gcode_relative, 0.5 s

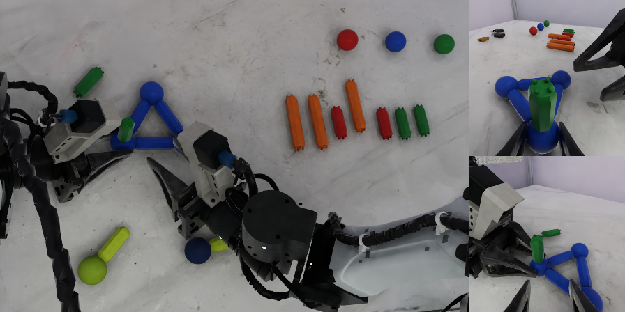R 256 66 67, 78 57 -27, 60 -80 3, 39. L 291 120 24, 30 -92 -24, -95 -31 2, 33. Camera 3 201 728, 34 -30 -89, -11 -95 27

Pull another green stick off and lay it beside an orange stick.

T1 G91 G1 X6.1 Y6.9 Z-12.9 A0.4 B-0.7 C1.1 S39.6
T2 G91 G1 X0.0 Y-0.5 Z-0.8 A0.0 B0.0 C0.0 S0.0
